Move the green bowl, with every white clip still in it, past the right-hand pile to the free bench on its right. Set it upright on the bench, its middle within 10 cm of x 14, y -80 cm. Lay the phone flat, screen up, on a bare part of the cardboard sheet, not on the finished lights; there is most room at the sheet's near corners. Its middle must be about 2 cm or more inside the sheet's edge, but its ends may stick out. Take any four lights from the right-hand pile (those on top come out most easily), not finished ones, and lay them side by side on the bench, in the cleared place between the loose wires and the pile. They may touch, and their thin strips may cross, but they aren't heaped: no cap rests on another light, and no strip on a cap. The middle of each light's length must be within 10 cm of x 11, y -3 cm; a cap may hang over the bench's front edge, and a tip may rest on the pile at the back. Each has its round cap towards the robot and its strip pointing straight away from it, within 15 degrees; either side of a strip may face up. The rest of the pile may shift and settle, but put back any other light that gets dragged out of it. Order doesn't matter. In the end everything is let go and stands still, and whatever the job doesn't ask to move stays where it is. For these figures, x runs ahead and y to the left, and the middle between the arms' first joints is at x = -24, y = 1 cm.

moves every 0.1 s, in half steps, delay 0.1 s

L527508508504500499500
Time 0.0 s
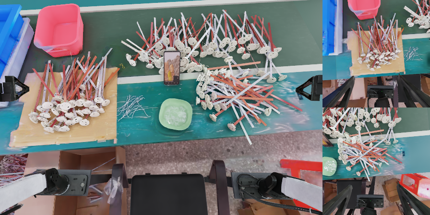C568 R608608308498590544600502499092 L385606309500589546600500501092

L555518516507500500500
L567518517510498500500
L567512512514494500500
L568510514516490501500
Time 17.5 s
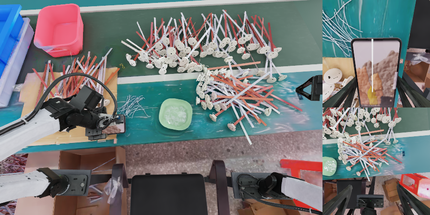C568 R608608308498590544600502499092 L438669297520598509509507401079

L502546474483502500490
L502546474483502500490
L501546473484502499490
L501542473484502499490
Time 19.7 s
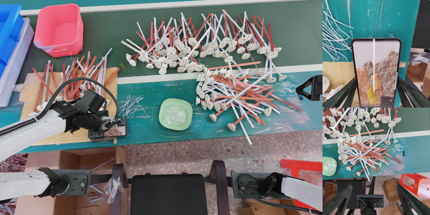C568 R608608308498590544600502499092 L438675296520598504509503400079

L501510487492502498490
L501510487493500500490
L501510487493500500490
L502510489493500500490
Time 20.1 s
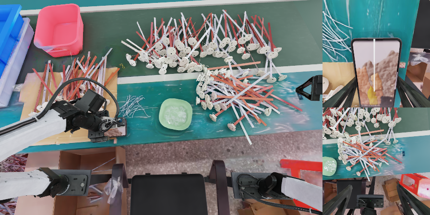C568 R608608308498590544600502499092 L438675296521598504509502400079

L502510489493500500514
L502510489494500499514
L502510489494500499510
L501510487494500499500
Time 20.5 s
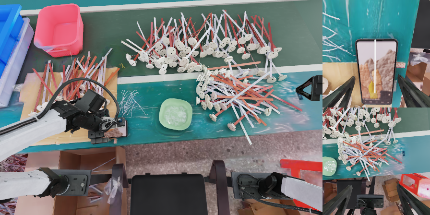C568 R608608308498590544600502499092 L438675296521598504509502400091

L501510487493500500500
L499510488493500500500
L499510488493500500500
L499510488493500500500
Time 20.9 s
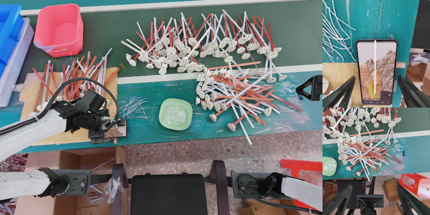C568 R608608308498590544600502499092 L438675296521598504508502400091

L499510488493500500500
L499510488493500500500
L498510489
L498508489
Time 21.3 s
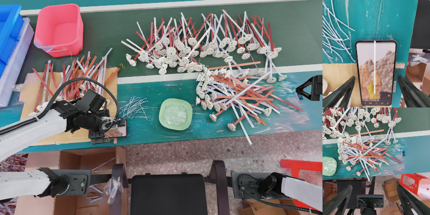C568 R608608308498590544600502499092 L438676295522598503508501400091

L497506492
L497506492
L495506493
R472510495501492494460 L498488497504500499500
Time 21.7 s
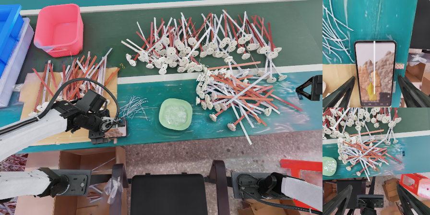C568 R608608308498590544600502499092 L438676295522598502508500400091

R446520489501484487460 L500470500511500495500
R440522483501482484464 L501462502514500493500
R442518479505484482481 L499444506518498488500
R442520479505486479491 L495436503518496488500
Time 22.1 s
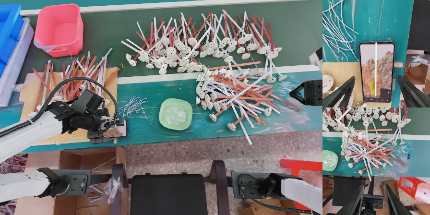C568 R598612307497590543599498512039 L439672296525596507509505401091

R436524478504484478500 L493428505519494485500
R438526480504486478500 L483426507511490485500
R440524480507486478500 L472424509504484485500
R441524482509488477500 L471416515503480483500
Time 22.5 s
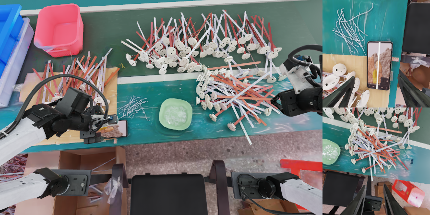C568 R585617304499590544595487527035 L435662296530594514514510401091

R441522482509488477500 L477404523508480480500
R441522485509488477500 L476402521507480478500
R443522488510490479500 L475406520505480479500
R440528490509488477500 L474406518504482481500
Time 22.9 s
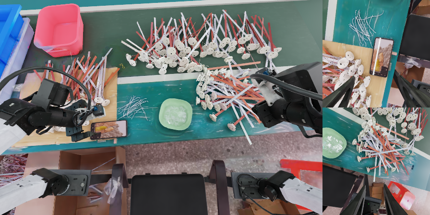C568 R571621300503589546588477541035 L429651297535592516528506404091

R438532492509488477500 L474406518504482481500
R437530493509488477500 L474406518506482481500
R437528493509486477500 L474408518508484483500
R435528494509486477500 L474410515508484483500
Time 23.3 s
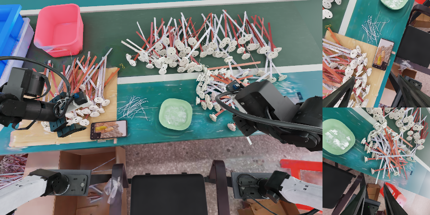C568 R559627297507588548579466551035 L422639299540590518541501409091

R435526494510484479500 L474412515508484483500
R431522494509484482500 L486438512508492487500
R427518497510482483500 L498464508507498493500
R423514497511482485500 L505482504504502495500
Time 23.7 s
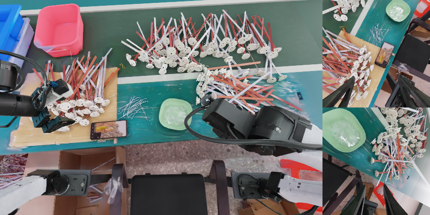C568 R547634294512587548566457561035 L418628301544587524549499413091

R420512497514480485500 L505486504
R420512497514480485500 L503486505
R420514497511480485500 L502486503
R422520500511480485500 L501486504
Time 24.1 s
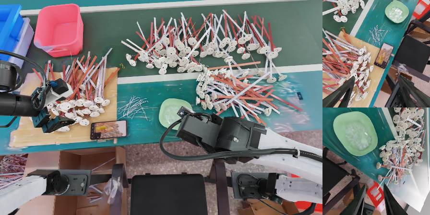C568 R534639291514584552553449568035 L418628300545586523549498413091

R422528500511478485500 L501486504
R422532500510476483500 L501486504
R446516503509482489500 L502486503
R450522505509482489500 L502486503
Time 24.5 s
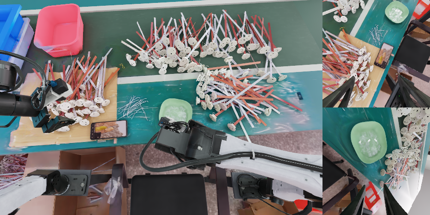C568 R523646289516582555539444573035 L418628300545586523549498413091

R447528507510482490500 L502486503
R440540505508480487500 L502486503
R455534502508482487500 L502486503
R462524504508484490500 L502488503
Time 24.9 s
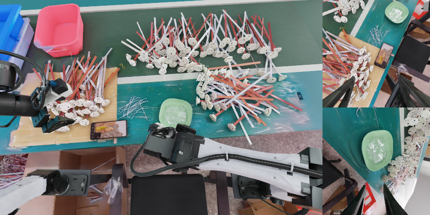C568 R515654289516581557529441576035 L418627301545586524549498413091

R466516507508486494500 L502492503
R468516507508488494500 L501496502
R473516507505490494500
R476512507507492495500
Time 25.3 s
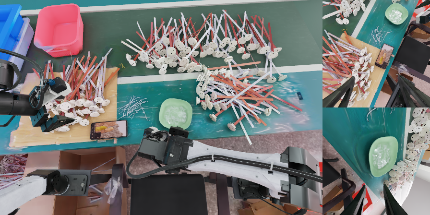C568 R511659289515580558522440577035 L418626301546585525549499413091

R477508506508494497500
R477506506508494497500
R476504504506494498500
R476506504506494498500
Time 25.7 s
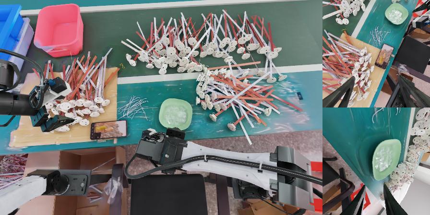C568 R510662289516579559518439577035 L418626301546585525549499413091

R479504505506494498500
R482500505507494500500
R485494506506496501500
R489492505506498501500
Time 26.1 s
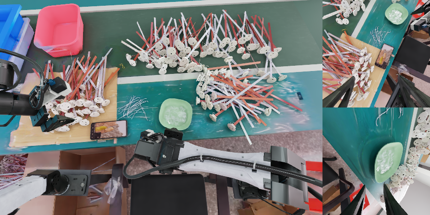C568 R508663289516579559516439577035 L418626301546585525549499413091

R491492504506498501500
R491492504506498501500
R491492504506498501500
R491492504506498501500
R491492504506498501500
R491494504
R491494501
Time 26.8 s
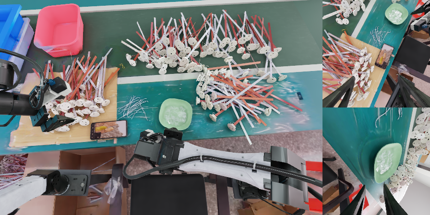C568 R508663290515578560516438577035 L418626301546585525549499413091

R494498502
hold
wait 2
R501516512
R505532521
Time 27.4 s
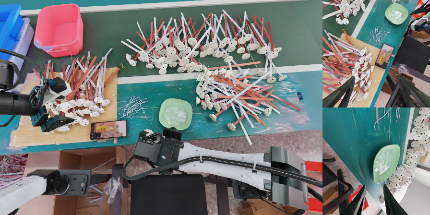C568 R507663290514578561516437576035 L418626301546585525549499413091

R514544527
R528552527498500489500
R534550528496502488500
R534536521498502489500
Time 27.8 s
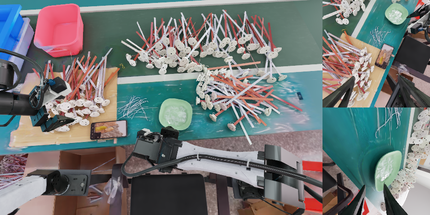C568 R504667293510577562517437576035 L418626301546585525549499413091

R530530516499502491500
R527528515497502492500
R529528517497504492500
R530530518497504492500
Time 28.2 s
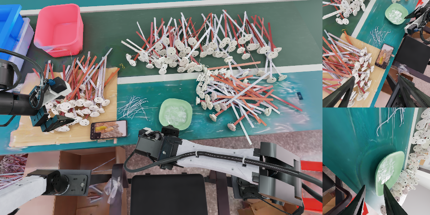C568 R505670294510577563516437576035 L418626301546585525549499413091

R529532517497504492500
R530532516497504492500
R529530514497504492500
R528524510497502492500
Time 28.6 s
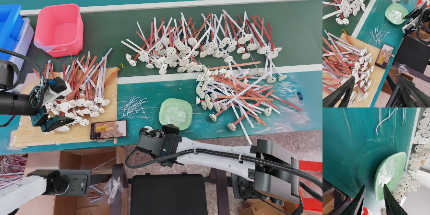C568 R505672296511577563516436576035 L418626301546585525549499413091

R526520506497502492500
R526518506497504492500
R525516507497504492500
R525514507498504494500
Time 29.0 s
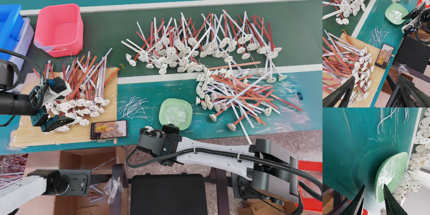C568 R506673297511577563515436576035 L418626301546585525549499413091

R525512507498504494500
R523512506498504494500
R523512506497504495500
R523512506497504495500
R523512506497504495500
R523512506497504495500
R523512506497504495500
R521510505497504495500
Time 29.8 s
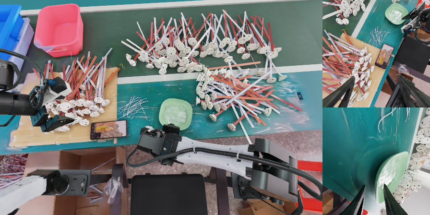C568 R507674297512577562515436576035 L418626301546585525549499413091

R513506501
R506504498
R503504498
R503504498
R503504498
R503504498
R503504498
R503504498
R503504498
R502504499
R502504499
R502504499
R502504499500500500466
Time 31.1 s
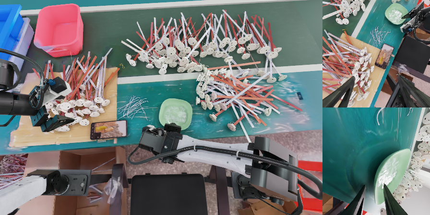C568 R508674298514577562515437576035 L418626301546585525549499413091

R502504499500500500466
R503504498500500500489
R503502498
R503502498
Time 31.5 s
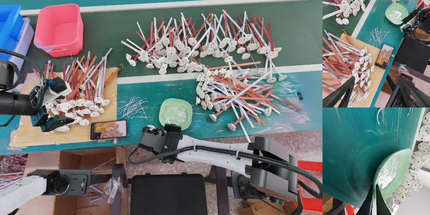C568 R508675298514577562515437576004 L418626301546585525549499413091

R503502498
R503502498
R503502498
R503502498
R503504498
R499472498502500506497
R494440502505500514497
R500396500502506511497
R501352502502514506497
R499324516507524514497
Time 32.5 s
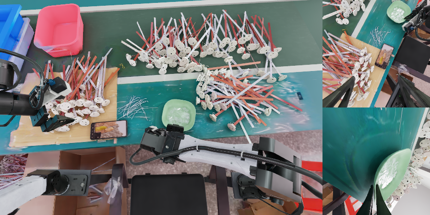C568 R513671296520578559511439578004 L418626301546585525549499413091

R483360524513520525497
R503370525513526523497
R528374527511530516497
R541366535512538518497
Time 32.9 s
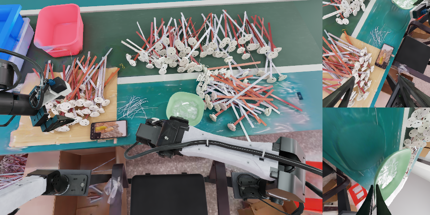C568 R516652297528578555518439577004 L418626301546585525549499413091

R523402530515528521497
R502434520515516521497
R491456508512506518497
R490456507513504515497
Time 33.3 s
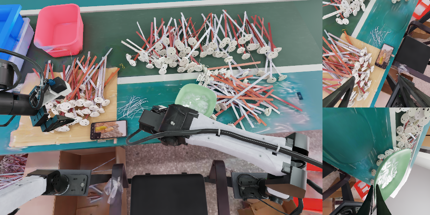C568 R521643300534578553529438573004 L418626301546585525549499413091

R490456507512502514497
R490456507512502514497
R490456507511500512497
R490456507511500512497
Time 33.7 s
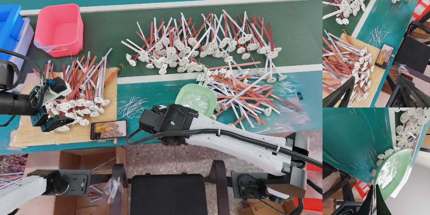C568 R521643300534578553531438572004 L418626301546585525549499413091

R488456508511500512497
R488456508511500512497
R488458508511500512497
R490460507511500512497
R490460507511500512497
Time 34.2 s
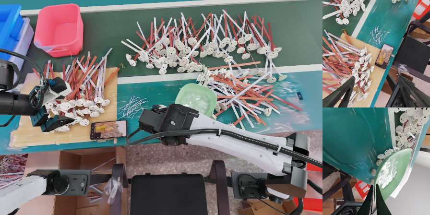C568 R521643300533578553531438572004 L418626301546585525549499413091

R490460507511500512497
R490460507511500512497
R490460507511500512497
R492462506510500510497
R496468505508500509497
R498476504506500505497
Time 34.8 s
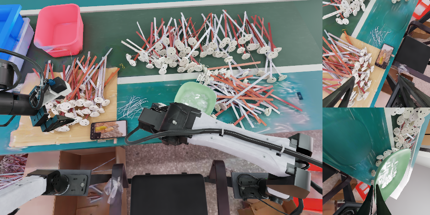C568 R520640301531578554534438571004 L418626301546585525549499413091

R499486503
R498488501
R499488503
R498488501
R498488501
R498488501
R500490500
R500490500
R501490502
R501490502
R531492506503504501497
R560492510503508501497
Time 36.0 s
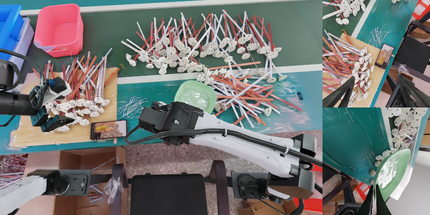C568 R520639301530578555535438570004 L418626301546585525549499413091

R582494514502512499497
R590498518502514499497
R592504517501514497497
R593508516499512496497
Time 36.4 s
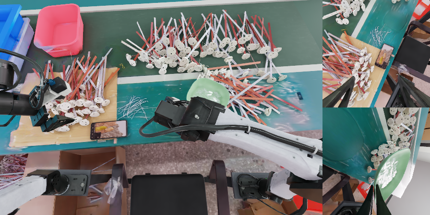C568 R532637303532578554541438566004 L418626301546585525549499413091

R568508511498506494497
R567508510498506494497
R573510511498508494497
R590510514497510492497
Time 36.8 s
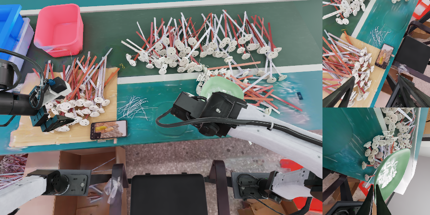C568 R544637305535578552546438563004 L418626301546585525549499413091

R568508511498508494497
R567508510498506494497
R574512509495506493497
R593512511495510493497
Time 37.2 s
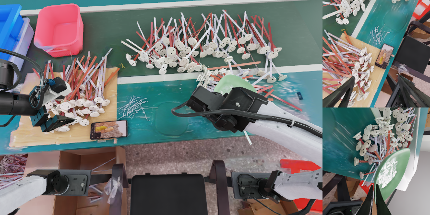C568 R555637307539578549550437560004 L418626301546585525549499413091

R568510507495506493497
R565512506495504493497
R572516509495506493497
R592516510493510493497
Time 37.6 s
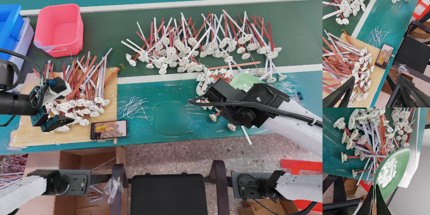C568 R567636309542578547554437556004 L418626301546585525549499413091

R567512505493504493497
R564514505493502493497
R569516506494504495497
R588518505491508494497
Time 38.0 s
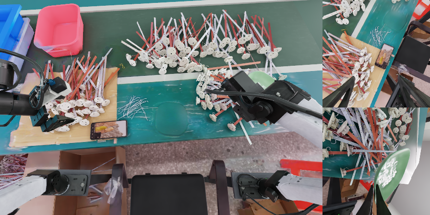C568 R579636312545577545558436551004 L418626301546585525549499413091

R562516501491504494497
R560518502489502495497
R567520505491504497497
R585520504491508497497
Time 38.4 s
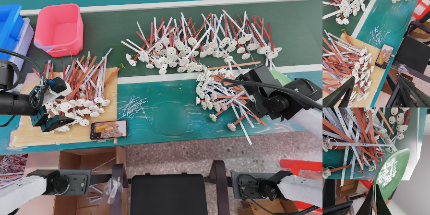C568 R591636314549576542560435547004 L418626301546585525549499413091

R559518501489502498497
R556520500487500499497
R563522503488502501497
R579522506491506501497
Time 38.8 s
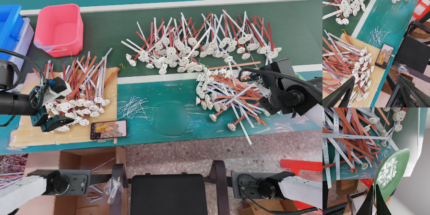C568 R603636315552576538563435543004 L418626301546585525549499413091

R554522501490502500497
R553524500488500501497
R561524504489502502497
R578524507489506502497
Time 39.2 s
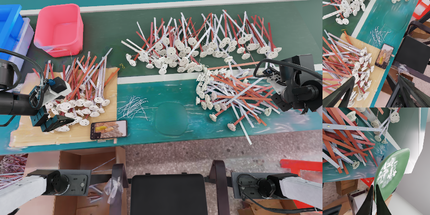C568 R615635317555576535566435538004 L418626301546585525549499413091

R552526505489502502497
R550528509488500504497
R559528515489502505497
R576526518491506504497
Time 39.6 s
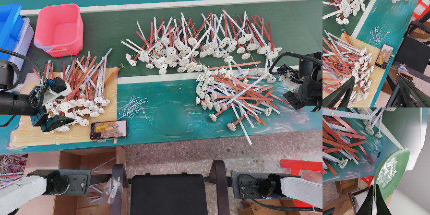C568 R626636317557576531568435534004 L418626301546585525549499413091

R552520520493500505497
R552516523495500503497
R560516524493502505497
R579516526495506503497
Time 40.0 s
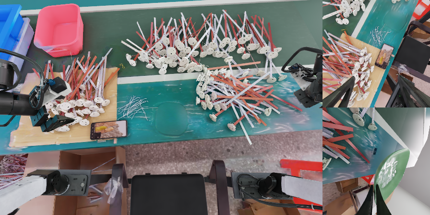C568 R637637318559576526570435531004 L418626301546585525549499413091

R556516522496502505497
R555518523496502505497
R563518527496502505497
R580520528496506505497
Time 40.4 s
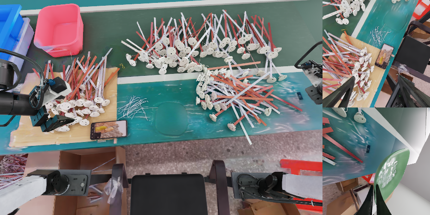C568 R649637320561576522571435527004 L418626301546585525549499413091

R558522521496502505497
R556528522499502506497
R563534527499502506497
R578540529497506507497
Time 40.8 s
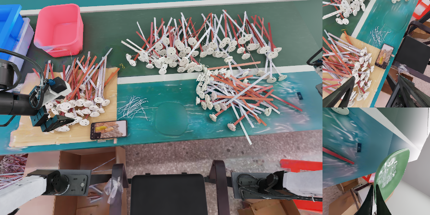C568 R660638322562576518573435522004 L418626301546585525549499413091

R556538522496502505497
R551550521497500507497
R552558523499500506497
R565572523499502506497
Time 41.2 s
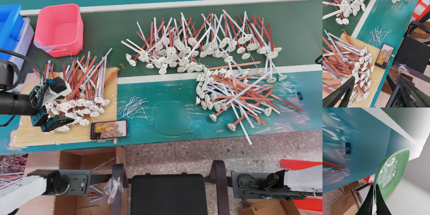C568 R670642324563576515574435519004 L418626301546585525549499413091

R545564515497500507497
R535570515497498507497
R532576519499498506497
R536596517497498507497
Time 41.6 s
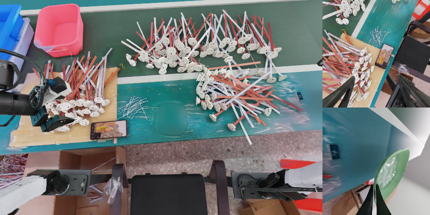C568 R678649326564576514574435515004 L418626301546585525549499413091

R523592506492498510497
R514590503492496510497
R511586502494496509497
R507588500494496509497
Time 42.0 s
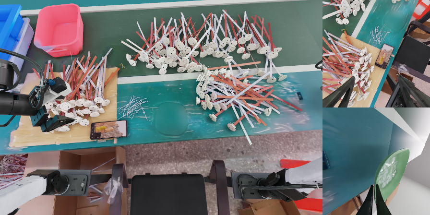C568 R683656329565575514574434513004 L418626301546585525549499413091

R503590493491496511497
R499584491491496511497
R497574492492496510497
R494570492492496510497
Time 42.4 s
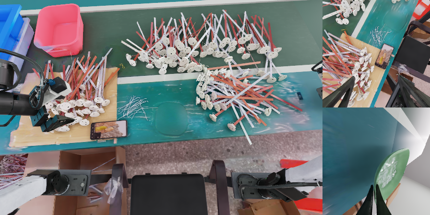C568 R685663330565575513574434513004 L418626301546585525549499413091

R493568490492496510497
R493568490492496510497
R493568490492496510497
R493568490492496510497
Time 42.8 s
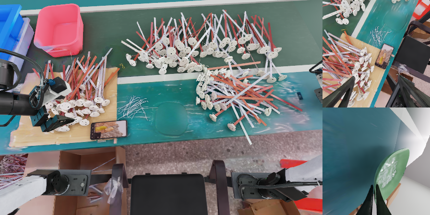C568 R685666330565575513574434513004 L418626301546585525549499413091

R493562490492496510497
R492556488492496510497
R493552490494496509497
R493550490494496509497
